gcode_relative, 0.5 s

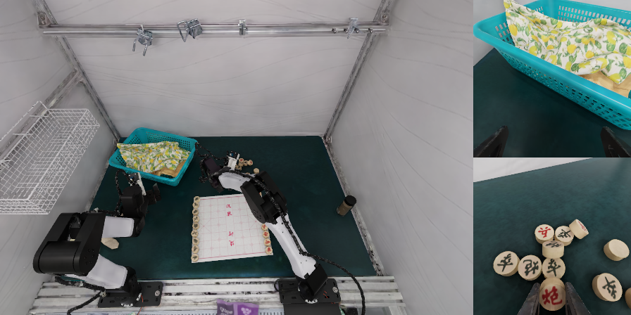R 507 -59 22, 72 -44 -54, -49 -87 4, 25. L 376 330 79, 88 21 -42, 24 -97 1, 93. Camera -127 -52 872, 64 -1 -77, -2 -100 0

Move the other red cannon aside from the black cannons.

T1 G91 G1 X5.2 Y4.4 Z49.2 A3.5 B-3.9 C0.0 S20.2
